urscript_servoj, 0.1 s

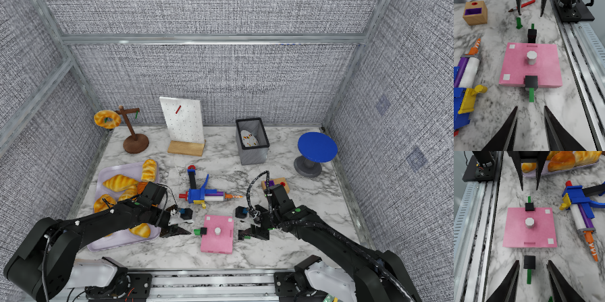R joints 27 61 28 -25 -38 -47, 165 -104 92, 8 73 -68, 100 -9 2, 42. L joints -26 78 30 -19 43 57, 174 91 63, -4 -74 -68, -100 5 1, 37. Camera -128 -44 878, 63 -1 -78, -1 -100 0
servoj([0.4761, 1.0665, 0.4811, -0.4335, -0.6556, -0.8279]) # right
rq_move(140) # right
servoj([-0.4500, 1.3582, 0.5261, -0.3384, 0.7472, 1.0015]) # left
rq_move(155) # left

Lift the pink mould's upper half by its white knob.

servoj([0.5356, 1.1009, 0.4330, -0.2141, -0.6844, -0.7021]) # right
rq_move(139) # right
servoj([-0.4202, 1.3771, 0.5396, -0.3941, 0.7388, 1.0863]) # left
